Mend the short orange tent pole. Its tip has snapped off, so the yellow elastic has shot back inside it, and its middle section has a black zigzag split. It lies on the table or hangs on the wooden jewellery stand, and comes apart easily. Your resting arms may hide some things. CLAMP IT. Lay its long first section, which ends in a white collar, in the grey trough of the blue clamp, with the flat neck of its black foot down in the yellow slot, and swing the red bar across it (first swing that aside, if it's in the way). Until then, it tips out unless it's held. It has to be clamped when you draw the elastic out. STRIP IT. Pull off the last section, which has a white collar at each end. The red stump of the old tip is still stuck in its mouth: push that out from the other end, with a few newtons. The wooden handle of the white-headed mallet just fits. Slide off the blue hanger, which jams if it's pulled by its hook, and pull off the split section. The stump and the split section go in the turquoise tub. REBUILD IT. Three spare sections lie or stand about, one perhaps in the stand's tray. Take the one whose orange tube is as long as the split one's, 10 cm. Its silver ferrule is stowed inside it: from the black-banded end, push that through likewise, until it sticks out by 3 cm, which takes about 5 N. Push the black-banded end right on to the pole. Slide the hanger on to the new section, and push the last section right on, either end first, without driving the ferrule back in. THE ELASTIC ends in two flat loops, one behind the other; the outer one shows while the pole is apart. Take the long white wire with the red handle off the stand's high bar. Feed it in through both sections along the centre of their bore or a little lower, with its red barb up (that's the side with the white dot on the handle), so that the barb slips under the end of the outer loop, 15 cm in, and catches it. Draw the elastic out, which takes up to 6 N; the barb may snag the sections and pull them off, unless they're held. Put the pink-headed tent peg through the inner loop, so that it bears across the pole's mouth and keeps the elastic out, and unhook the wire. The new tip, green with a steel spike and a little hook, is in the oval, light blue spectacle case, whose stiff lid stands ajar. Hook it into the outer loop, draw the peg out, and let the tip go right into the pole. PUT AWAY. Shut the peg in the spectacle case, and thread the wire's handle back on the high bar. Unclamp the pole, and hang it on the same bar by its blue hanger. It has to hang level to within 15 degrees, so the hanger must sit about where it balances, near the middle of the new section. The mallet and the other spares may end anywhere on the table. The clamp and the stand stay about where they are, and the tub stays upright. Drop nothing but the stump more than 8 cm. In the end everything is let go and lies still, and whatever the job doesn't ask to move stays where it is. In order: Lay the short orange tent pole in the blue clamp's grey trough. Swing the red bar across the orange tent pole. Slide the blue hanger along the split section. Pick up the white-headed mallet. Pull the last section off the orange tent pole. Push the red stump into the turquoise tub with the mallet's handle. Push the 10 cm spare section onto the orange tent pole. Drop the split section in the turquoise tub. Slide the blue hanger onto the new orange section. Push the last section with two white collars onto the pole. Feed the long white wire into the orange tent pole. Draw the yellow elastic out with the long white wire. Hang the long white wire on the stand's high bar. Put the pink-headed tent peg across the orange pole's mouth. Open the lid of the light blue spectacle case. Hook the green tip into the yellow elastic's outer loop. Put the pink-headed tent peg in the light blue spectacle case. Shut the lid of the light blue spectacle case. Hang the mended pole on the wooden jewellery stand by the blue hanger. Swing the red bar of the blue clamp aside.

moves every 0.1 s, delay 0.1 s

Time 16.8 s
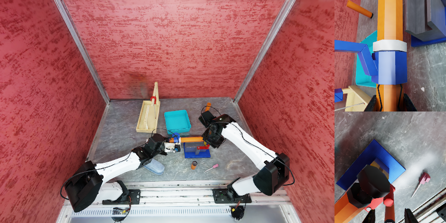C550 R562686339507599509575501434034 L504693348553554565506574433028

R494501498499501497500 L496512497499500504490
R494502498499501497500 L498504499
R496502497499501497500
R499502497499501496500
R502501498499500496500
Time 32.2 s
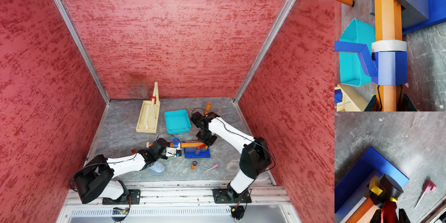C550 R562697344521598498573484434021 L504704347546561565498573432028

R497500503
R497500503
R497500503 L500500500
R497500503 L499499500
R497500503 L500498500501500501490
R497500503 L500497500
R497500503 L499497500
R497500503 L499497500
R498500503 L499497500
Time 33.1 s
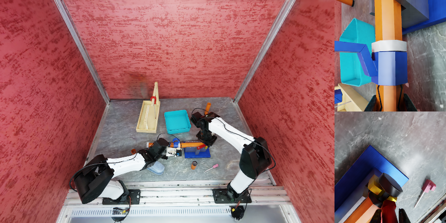C550 R562697344520598498573484434021 L504704347545561565498574432028

R498500503 L500497500
R498500502 L499497500
R498500502 L500497500
R498500502 L500497500
R498500502 L499497500
R499500502 L499497500
R499500502 L499497500
R499499502 L500497500
L500497500
L499498500
L499498500
hold
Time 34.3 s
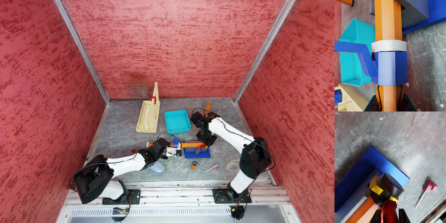C550 R561697345519598499573485434021 L504703347545561565497574432028

hold
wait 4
R498501501500500501500
R496501504501500502500
R494501506502500503500
R492501507503500503500
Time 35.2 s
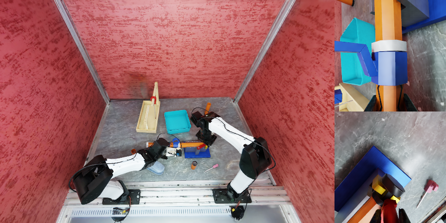C550 R561697346519598500573486433021 L504703347545561565497574433028

R491501508503499504500
R490501508503499504500
R489501508503499505500
R489502507503499504500
R489502507502499504500
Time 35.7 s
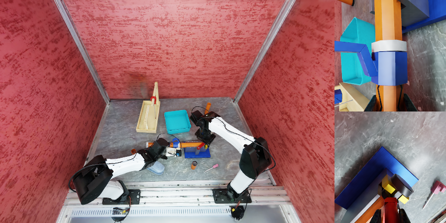C550 R559697348515599504574491433021 L504703347545561565497574433028

R489502507502499504500
R489502507502500504500
R490502506502500504500
R489502505
R489503504
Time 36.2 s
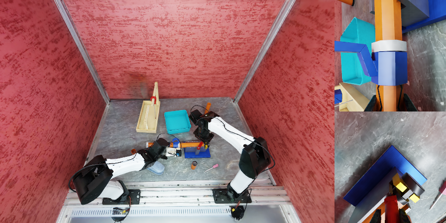C550 R556696350512599507575496434021 L504703347545561565497574433028

R488503504
R488503503
R489503502
R490503501
R490503501
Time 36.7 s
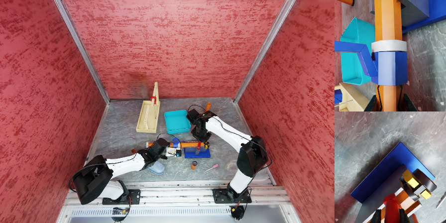C550 R552696352511599508575497434021 L504703347545561565497574433028

R490503501
R490503501
R492503500
R496503499
R498503499
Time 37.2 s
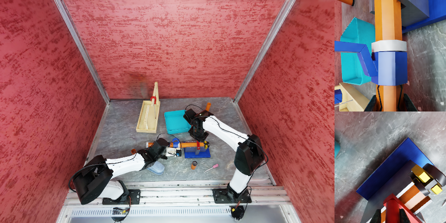C550 R548696353510599508575498434021 L504703347545561565497574433028

R500503498
R500503499
R500502499
R500503498
R500502498
R500502499
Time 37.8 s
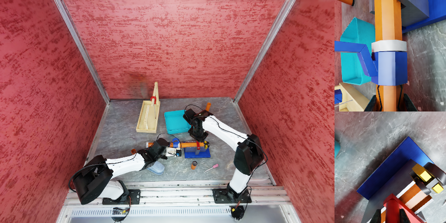C550 R548697352510599508575498434021 L504703347545561565497574433028

R501502499
hold
hold
hold
R503498501500500500515 L501500500500500500531
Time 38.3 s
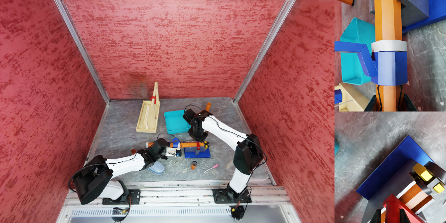C550 R548697352510599507575497434021 L504703347545561565497574433028

R506496503500501500515 L501500500500500500531
R506496503500501500509 L495491492500500500527
R504496502 L491477487502499497500
R502482499499499499500 L491468486500499494500
R500468496 L492465488498499492500
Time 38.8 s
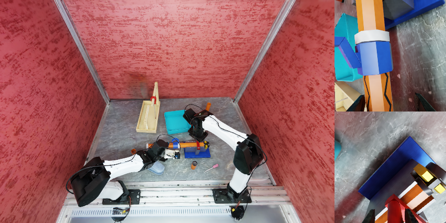C550 R548696353509599508574498433035 L500703342543565563492572431058

R500471496 L497476495497498493500
R510475496497494500508 L503484500490499492500
R518481497495489500508 L509484507486499489500
R524480502495482502505 L513479511482499486500
R529478508497477504500 L516480510480500485500
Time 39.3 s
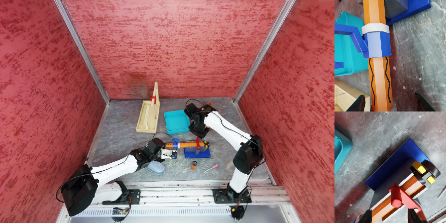C550 R549686355506599508579500438042 L498700341545571555496563422058

R529480508499472505500 L517483506478502485500
R527480507500469506500 L517485504477502485500
R524482508502467506500 L517485503477503485500
R521485509503467506500 L517484503477502484500
R520492511503466506500 L516483504477502484500
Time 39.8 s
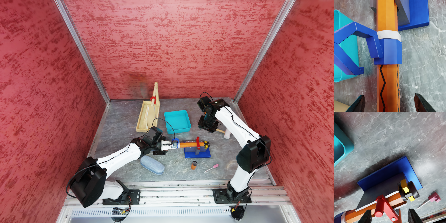C550 R561682360499600505593503464043 L500700344553578533501538408058

R519497513503466506500 L516483504477502485500
R518503517504466506500 L516483504477503485500
R517510519504467506500 L516482503477503485500
R516516520504466506500 L515482502477502485500
R517522520504466506500 L514482502476502485500
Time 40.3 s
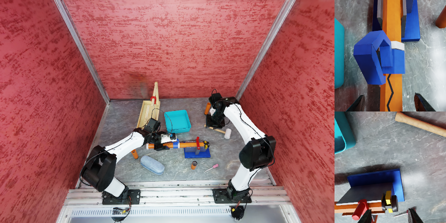C550 R570684365490599506600510498043 L503699347563577509503510401058

R518525518505467506500 L512483501483502488500
R519524518506467507500 L509484500490501491500
R520523518507467507500 L508484498495501493500
R520522518509467507500 L507484501498500494500
R521522516510467506500 L507484504500500494500
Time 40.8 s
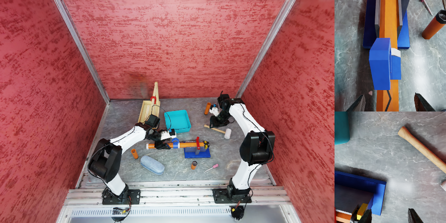C550 R580693372482598505594515532043 L504699346567574497502494400058

R521522514511468506500 L507484506501499494500
R522521514512468506500 L506486506501499495500
R523521513513468506500 L504491505501499497500
R524521511514469506500 L502494504
R524521510515469506500 L501497503
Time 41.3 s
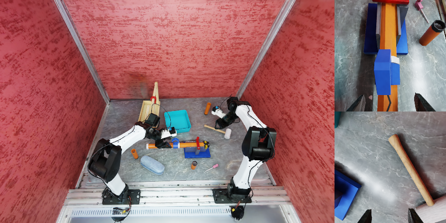C550 R592701377475596509577514562043 L505696347571571497502493400058

R514515506511477505500 L500498502
R511513506511478505500
R510511504511480504500
R511512503511481504500
R509510500508486504500
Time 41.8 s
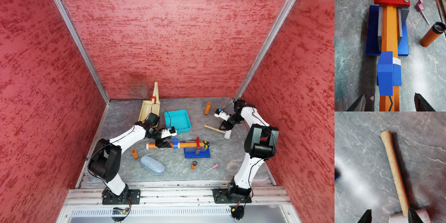C550 R600706380470594514560507580043 L505696347571570497502494400058

R507509500507488504500
R504508500506488504500
R503508499506489504500
R505509498505491504500
R505508498505492504500
